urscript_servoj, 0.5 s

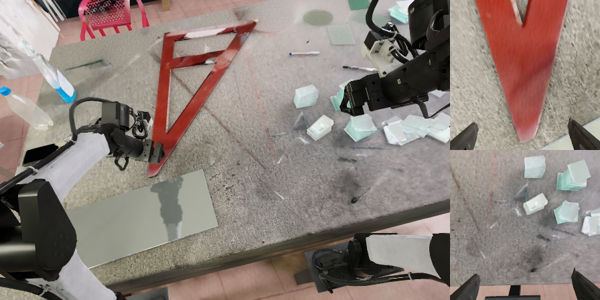R joints -13 78 99 -84 -5 -10, 277 -346 307, 46 -1 -89, -2 -100 0, 92. L joints -10 111 81 -38 6 13, 441 204 73, 36 -16 -92, -41 -91 0, 91. Camera -9 -13 700, 53 -4 -85, -21 -97 -9
servoj([-0.2253, 1.3588, 1.7237, -1.4697, -0.0843, -0.1825]) # right
rq_move(0) # right
servoj([-0.1824, 1.9443, 1.4204, -0.6633, 0.1040, 0.2205]) # left
rq_move(3) # left

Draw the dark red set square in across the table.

servoj([-0.1974, 1.9809, 1.3925, -0.6362, 0.0753, 0.1785]) # left
rq_move(1) # left
